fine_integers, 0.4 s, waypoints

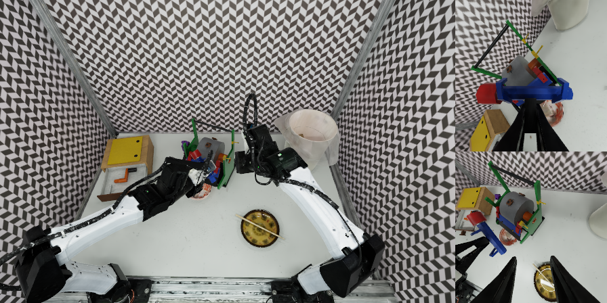R 347 -111 287, 60 29 -75, 27 -95 -16, 50. L 340 48 225, 78 -35 -52, -62 -55 -56, 16. Camera -103 -68 887, 63 2 -78, 1 -100 -1
34651,-11055,28741,-27144,-2908,-9761,5024,33982,4755,22470,-22069,14100,-14565,1579

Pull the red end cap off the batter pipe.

34540,-10982,28536,-27160,-2990,-9684,5126,31867,3681,21347,-16931,16507,-14804,0
